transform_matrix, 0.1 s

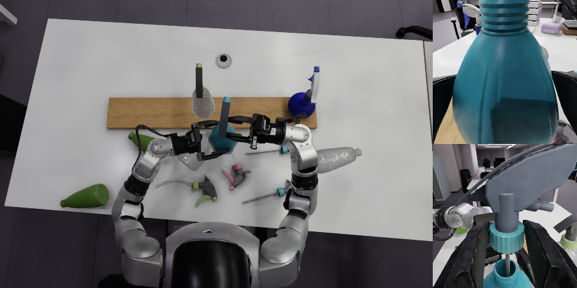R 303 -29 267, 14 99 3, 99 -14 -2, 28. L 300 -23 169, 23 -97 -10, -97 -23 0, 73. Camera 140 -20 859, 20 2 -98, 1 -100 -2
right matrix: 0.020 0.990 0.138 0.303 -0.034 -0.137 0.990 -0.029 0.999 -0.025 0.031 0.267; gripper: 0.028
left matrix: 0.021 -0.973 0.230 0.300 -0.097 -0.231 -0.968 -0.023 0.995 -0.002 -0.099 0.169; gripper: 0.073

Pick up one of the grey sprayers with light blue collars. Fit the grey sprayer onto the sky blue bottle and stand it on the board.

right matrix: 0.022 0.992 0.122 0.300 -0.031 -0.121 0.992 -0.028 0.999 -0.026 0.028 0.258; gripper: 0.000
left matrix: 0.025 -0.979 0.204 0.299 -0.090 -0.206 -0.974 -0.022 0.996 0.005 -0.093 0.172; gripper: 0.034
